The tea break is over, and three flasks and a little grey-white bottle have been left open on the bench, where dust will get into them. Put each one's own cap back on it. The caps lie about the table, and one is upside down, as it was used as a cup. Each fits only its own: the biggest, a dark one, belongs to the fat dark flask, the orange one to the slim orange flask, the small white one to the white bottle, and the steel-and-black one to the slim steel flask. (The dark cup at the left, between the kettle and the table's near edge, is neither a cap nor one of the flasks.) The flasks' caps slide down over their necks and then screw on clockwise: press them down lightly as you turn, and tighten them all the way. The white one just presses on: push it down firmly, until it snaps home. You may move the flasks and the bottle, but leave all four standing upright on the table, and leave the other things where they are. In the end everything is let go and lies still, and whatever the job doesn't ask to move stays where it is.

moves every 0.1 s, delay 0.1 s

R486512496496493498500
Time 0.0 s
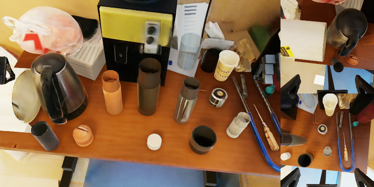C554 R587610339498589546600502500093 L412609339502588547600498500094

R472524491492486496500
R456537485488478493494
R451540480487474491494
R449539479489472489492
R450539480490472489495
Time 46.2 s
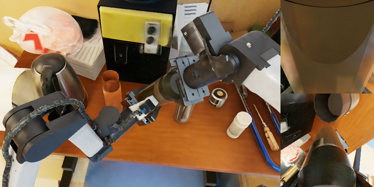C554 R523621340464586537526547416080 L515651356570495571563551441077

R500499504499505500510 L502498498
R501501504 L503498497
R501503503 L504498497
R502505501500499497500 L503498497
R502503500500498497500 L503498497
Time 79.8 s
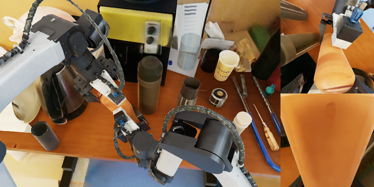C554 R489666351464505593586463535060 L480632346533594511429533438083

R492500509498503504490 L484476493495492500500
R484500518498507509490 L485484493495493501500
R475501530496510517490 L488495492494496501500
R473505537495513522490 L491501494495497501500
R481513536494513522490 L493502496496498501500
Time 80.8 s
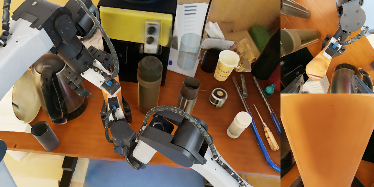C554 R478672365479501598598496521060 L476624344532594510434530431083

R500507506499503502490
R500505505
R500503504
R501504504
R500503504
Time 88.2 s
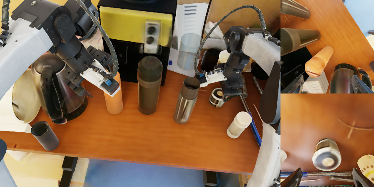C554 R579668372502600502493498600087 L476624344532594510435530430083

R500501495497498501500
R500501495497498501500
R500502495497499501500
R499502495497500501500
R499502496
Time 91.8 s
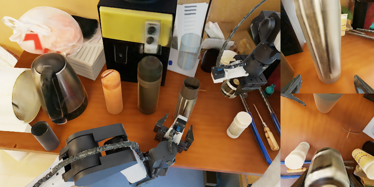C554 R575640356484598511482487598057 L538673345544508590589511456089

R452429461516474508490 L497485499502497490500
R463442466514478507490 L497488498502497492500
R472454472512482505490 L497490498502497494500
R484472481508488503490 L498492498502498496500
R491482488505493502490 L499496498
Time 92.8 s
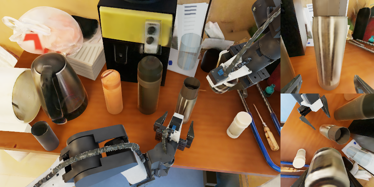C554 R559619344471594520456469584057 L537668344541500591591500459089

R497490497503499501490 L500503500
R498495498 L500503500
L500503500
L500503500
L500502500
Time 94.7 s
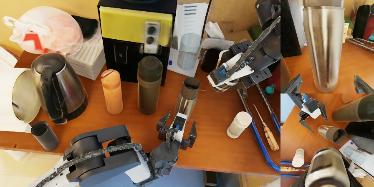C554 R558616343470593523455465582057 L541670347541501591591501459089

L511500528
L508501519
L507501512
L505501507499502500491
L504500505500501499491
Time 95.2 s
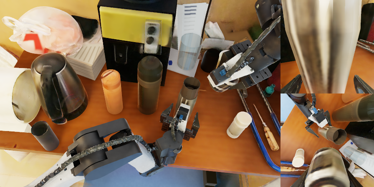C554 R558616343470593523455465582057 L544671354541501591591502459087

L502498505500501499494
L501498505
L501497505
L501497505
L500497504500500498486
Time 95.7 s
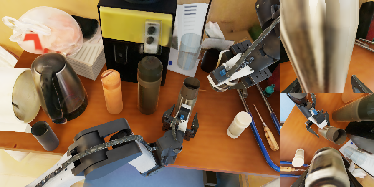C554 R558616343470593523455465582057 L544671355542502591591502458080

L501498502500500499486
L501499500500500499493
L501499500
hold
hold
L501500499500500500460
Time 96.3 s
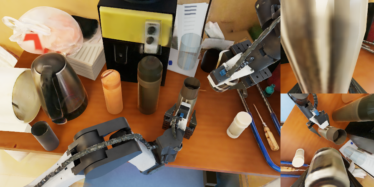C554 R558616343470593523455465582057 L544671356541501591591502459067

L501500499500500500460
L501499499500500500460
L501499499500500500460
L501499499500500500460
L498490502503500504490
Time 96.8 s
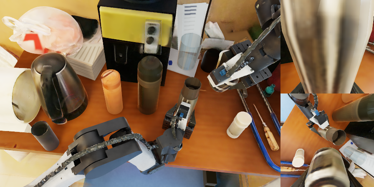C554 R558616343470593523455465582057 L544671356541501591591501459061

L496481506507500508490
L494476508513502518490
L490471511519502526490
L489474509519502526490
L488477506518502523490
L491478504513501514490
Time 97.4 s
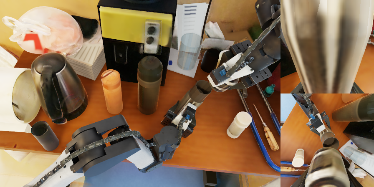C554 R558616343470593523455465583057 L545669357547500588585527455061

L492479503509500508490
L492480504506498503490
L491480505504497500490
L490480505503497499490
L490480505503497499490
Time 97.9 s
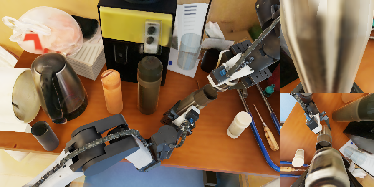C554 R558616343470593523455465583057 L545669356550499587580539455061

L491481505503497498490
L495481504503498496490
L499481502502499495490
L502482500502500494490
L503482499502501494490
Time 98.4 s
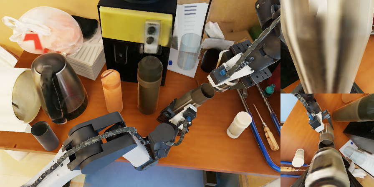C554 R558616343470593523455465583057 L542669358547500588580543457061

L503484498502501495490
L503488498502501495490
L503492498501501496490
L503495498501501497490
L503497499
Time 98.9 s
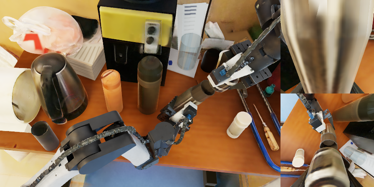C554 R558616343470593523455466583057 L542665358547497588581541458061

L502498499
L502499500
hold
hold
hold
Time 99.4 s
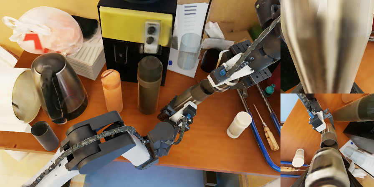C554 R558616343470593522455466583057 L542664358547496588582540458061

R498506503
R495512506501500500490
R492518508
R491517511503500500490 L500502500
R492513511505501500490 L500503500
R493510511506501500490 L499503500
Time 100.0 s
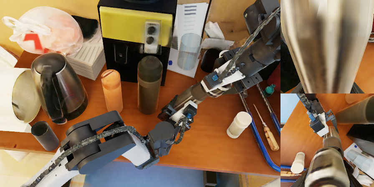C554 R556623344470594518454469583057 L542664358547495588582539459061

R494508510506501500490 L500503500
R495509506504501500490
R495510503
R496509503
R497505502
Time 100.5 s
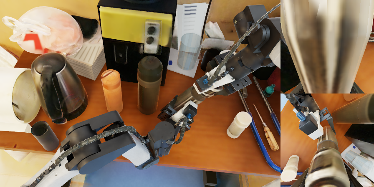C554 R553630348470593522455466582057 L542664358547496588582540458061

R499502501
R500498500 L499502500
R501496500 L499502500
R502494499 L499502500
R502494499 L499502500
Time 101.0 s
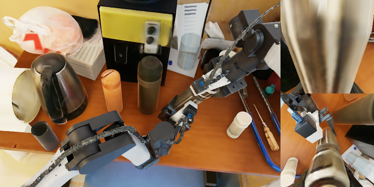C554 R552632349469593522455466583057 L542664358547495588582539458061

R502494498 L500502499
R502494498 L500502499
R502495498 L499502500
R502496498 L499502500
R501498499 L499502500
L500502499
L500502500
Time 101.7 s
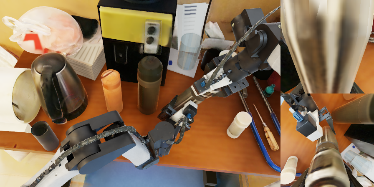C554 R552631348470592524456464582057 L542664358547495588582539458061

L500502500
L499502500
R500501500499500500519 L500502500
R500501500499500500519 L500502500
R500501501500500500517 L500502500
L500502500
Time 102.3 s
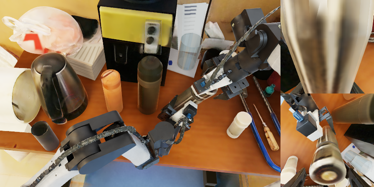C554 R553631348470592524456464582073 L542664358547495588582539458061

L500502500
L500502500
R498504501500498500500
R496508501500496500500
R496510502501495500500
R495510503501494500500
R495506504502495500500
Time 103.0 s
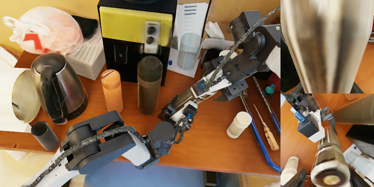C554 R552633348471593523454465582074 L542664358547495588582539458061

R495502504502496500500
R496502503502497500500
R497502503501497500500
R498502503
R498502503
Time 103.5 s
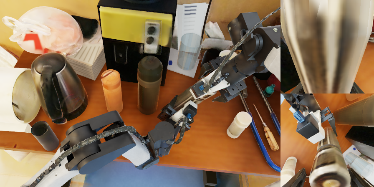C554 R552633348470593523452465580074 L542664358547496588582539458061

R498502502
R498502502
R498501501
hold
hold
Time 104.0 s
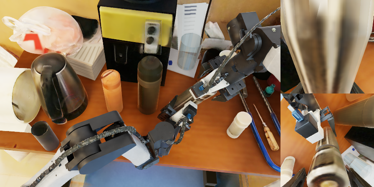C554 R551634349470593523451464579074 L542664358547496588582539458061

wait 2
R499499499500501501495
R498499499499501502495
R498499499499501502495
R499499500499501501495
R500500500500501501495
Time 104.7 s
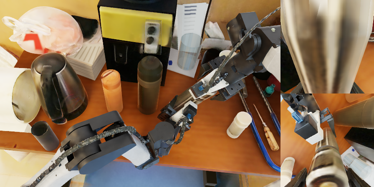C554 R551634349469592523451464579068 L542664358547496588582539458061

R500500500500501500495
R500499500500501500495
R501499500500501500495
R501499500500500500495
R501499500500500500495
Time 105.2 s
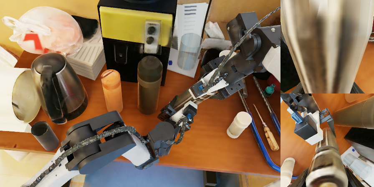C554 R551634349469592523451464580059 L542664358547496588582539458061

R500499500500500500495
R500499500500500500495
R501500500500500500495
R500500500500500500495
R499503501500501500509
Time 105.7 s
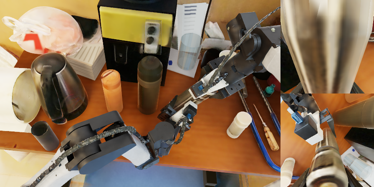C554 R551634349469592523451464580056 L542664358547496588582539458061

R498507502499502501500
R497510503496513503500
R496513504492522506500
R496511503487539510500 L501498499
R495509503482552513500 L501495499
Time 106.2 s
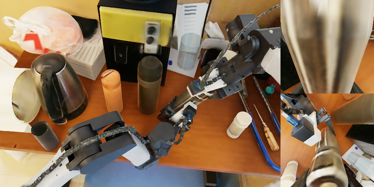C554 R551635349469592523464466587056 L542666358546497589582540459061

R495508502478562516500 L501493499
R495507501476568518500 L501492499
R496507501475571519500 L501492499
R495506501475573519500 L501492499
R496505501475574519500 L501491499
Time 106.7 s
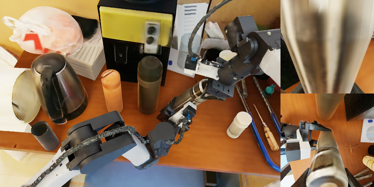C554 R550637349469592523539491591056 L542666359546498589581541458061

R497502501475574519500 L500493500
R498501501474575519500 L500495500
R499500500474575519500 L500495500
R499499500474575519500 L500495500
R499497500474574519500 L500495500
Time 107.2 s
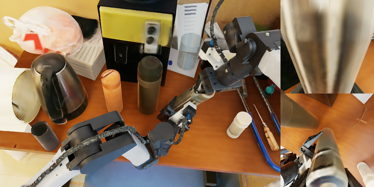C554 R550637349469592523594526523056 L542666358547497588582540459061

R499497499474574519500 L501495500
R499496499474574519500 L500496500
R499497500474575518500 L500497500
R500497500474576519500 L500497500
R500498501474575518500 L499498501
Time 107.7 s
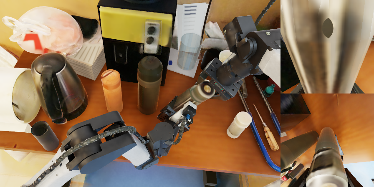C554 R549636348469592522569538438057 L542665358548496588582538457061

R499498502475575519509 L498498502501497502490
R499498503479564516500 L497498502501497502490
R500498504484550512500
R501499504489535507500
R502499504494523504500
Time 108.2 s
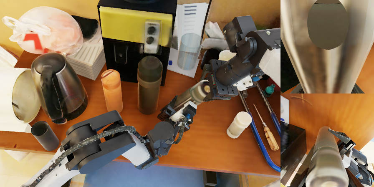C554 R549636348467592521503524403059 L542665358547496588582540458061

R502499504497514501500
R502499504499508499500
R503499504499505499523
R503499503500504498523
R502499503501502498513 L502501499
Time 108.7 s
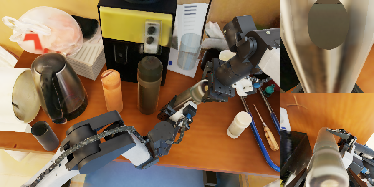C554 R548636348467592522488518402073 L541664359546496589582541459061

R502499502 L502501499
R502499502
R501498502
R501498501
R500498501
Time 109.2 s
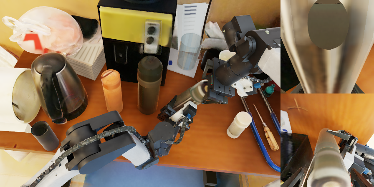C554 R549636349469592522486518403080 L542664358546496589582540459061

hold
hold
hold
R503488498501498500506
R507478496501498500506
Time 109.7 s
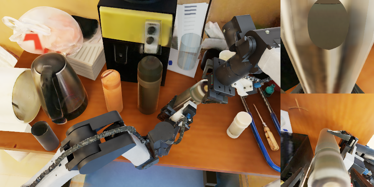C554 R549636349469592522486519403081 L542664358546496589582539459061

R510470492500498500508
R512471488498499500505
R513479485496500500506 L495497496497497491490
R511486485495500500500 L489494493494493481490
R507495487495500500500 L494498491489494475490
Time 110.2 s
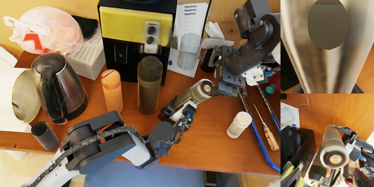C554 R551624349469591526489524404091 L542664358546495589584536459061

R505499490495500501500 L499504493485495472490
R504502493496500501500 L504516498484497479490
R503502495497501501500 L508526504484499486490
R502501496 L505532505488499494490
R502501496 L500540503491499501490
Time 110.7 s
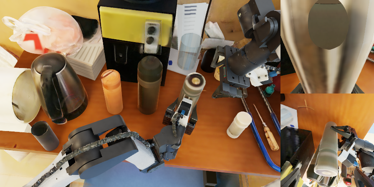C554 R552623347470592524490522403092 L544661356542494591591502458061

R502501497 L497544501493499505490
R501501498 L495545501494499508490
L495539501495499508490
L496532501497499508490
L496530501497499508490
